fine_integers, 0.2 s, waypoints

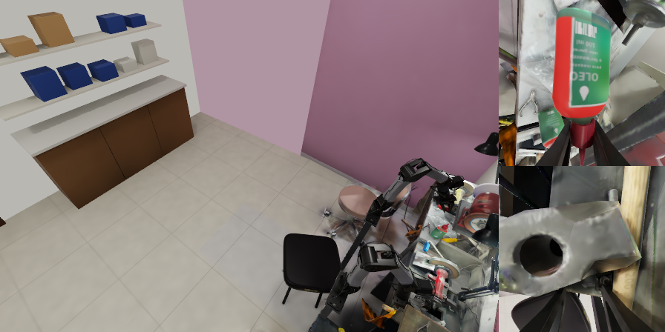R 262 -188 19, 26 2 -97, 16 -99 3, 48. L 348 507 121, 54 -15 -83, 80 38 46, 26. Camera -104 -964 1348, -44 58 -68, 80 60 0
26247,-18811,1938,31006,2499,4047,4825,34792,50655,12082,14654,21052,2667,2642

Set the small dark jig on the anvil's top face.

25829,-19097,1620,30939,2646,3901,4844,34962,50936,13327,12010,21030,288,1504
